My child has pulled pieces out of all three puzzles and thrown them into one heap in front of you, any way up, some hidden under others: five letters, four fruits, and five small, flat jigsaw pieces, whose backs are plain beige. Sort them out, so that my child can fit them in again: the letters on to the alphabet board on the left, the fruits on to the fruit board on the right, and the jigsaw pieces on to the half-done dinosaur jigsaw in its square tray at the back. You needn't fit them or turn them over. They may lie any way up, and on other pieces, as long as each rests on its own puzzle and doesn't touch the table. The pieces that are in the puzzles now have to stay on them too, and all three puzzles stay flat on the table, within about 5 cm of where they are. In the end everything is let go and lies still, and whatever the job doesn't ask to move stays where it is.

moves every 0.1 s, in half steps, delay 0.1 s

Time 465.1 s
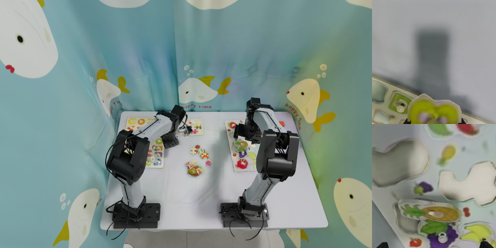C558 R573716357500600498596499473077 L476718358488599510538514409038

L448488535487522483490
L447500532484524484490
L444508527482522485490
L450526521482522485490
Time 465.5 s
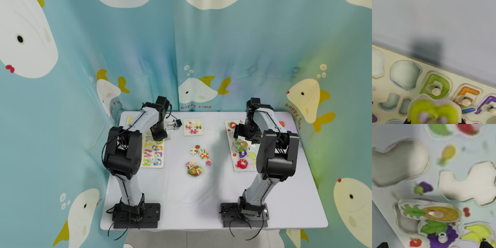C558 R573716357500600498596499473077 L463718366493600504533506406038

L458538517484522484490
L479540505488518485505
L497534501494514487500
L512518502500510487500
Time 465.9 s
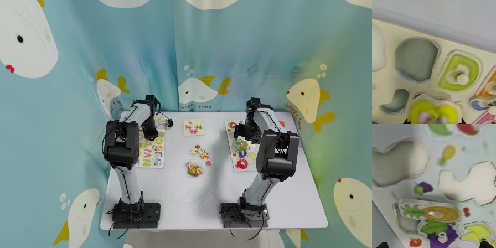C558 R573716357500600498596499473076 L457724368495600499528500404038

L516512501502508488500
L516512497499506489500
L513512492497504490500
L514510490495504490514
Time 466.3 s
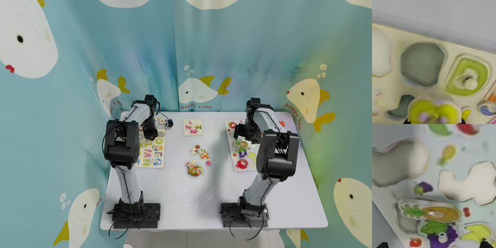C558 R573716357500600498596499473076 L457724369496600501526502403038

L512510489495504490511
L514496490495502490506
L512484489497502490500
L522464480496506492482
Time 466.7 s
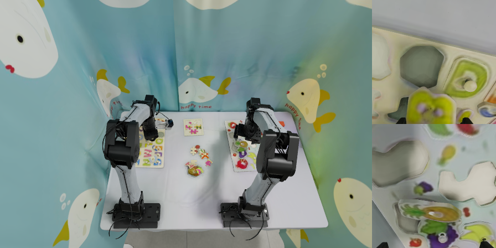C558 R573716357500600498596499473076 L458724368497600500525500403049

L531444471498508493483
L553442468500512494490
L573442466503514492494
L587454469504512493494
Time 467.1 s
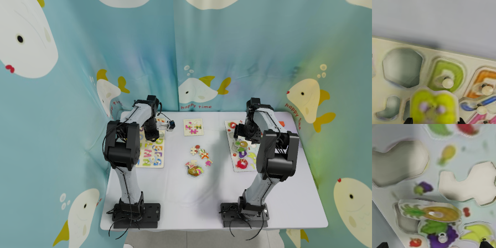C558 R573716357500600498596499473076 L463720365497600497519498402038

L587468469503508492494
L585476468502506494504
L583478467500504494500
L583478467500504494500
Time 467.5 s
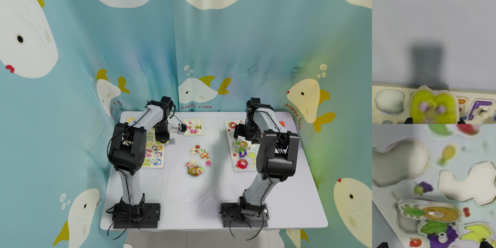C558 R573716357500600498596499473076 L477719361497600498511498401038

L583478469502504494500
L583478474503504492500
L584478476503504492500
L586478479503504492500
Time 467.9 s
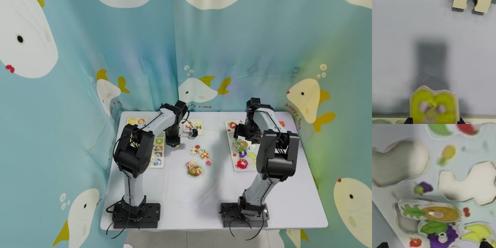C558 R573716357500600498596499473076 L489718356497600499505499400033

L586484477500504494500
L585490474498504495500
L584496472495504496500
L500500500500500500500
